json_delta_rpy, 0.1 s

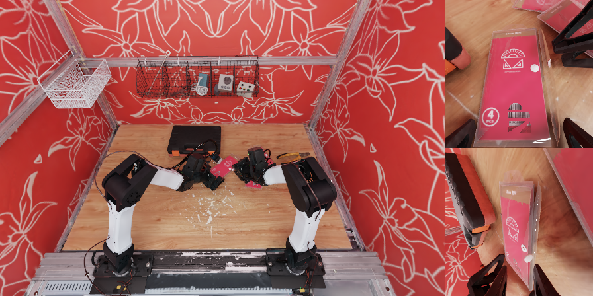R 393 -112 46, 57 52 -63, -47 -42 -78, 30. L 381 -17 21, 54 -56 -63, -74 -68 -2, 93. Camera -197 -51 848, 67 0 -74, -1 -100 0

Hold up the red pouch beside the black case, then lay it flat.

{"right": {"position": {"x": -4.0, "y": -7.1, "z": 7.5}, "rotation": {"roll": 0.0, "pitch": -0.1, "yaw": -0.2}}, "left": {"position": {"x": 2.4, "y": 3.0, "z": 2.3}}}
